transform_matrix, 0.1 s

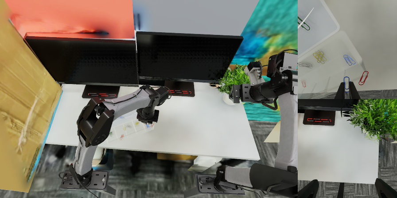R 284 -353 321, 47 0 -88, 1 -100 1, 92. L 275 30 73, -2 3 -100, -16 -99 -2, 9. Camera -100 22 838, 57 1 -82, 3 -100 1
right matrix: 0.881 0.012 0.472 0.284 0.014 -1.000 -0.001 -0.353 0.472 0.007 -0.881 0.321; gripper: 0.092
left matrix: 0.988 -0.155 -0.016 0.275 -0.155 -0.988 0.026 0.030 -0.020 -0.024 -1.000 0.073; gripper: 0.009

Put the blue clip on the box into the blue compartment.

right matrix: 0.881 0.012 0.473 0.284 0.014 -1.000 0.000 -0.353 0.473 0.007 -0.881 0.321
left matrix: 0.988 -0.153 -0.017 0.276 -0.153 -0.988 0.016 0.028 -0.019 -0.013 -1.000 0.075; gripper: 0.005
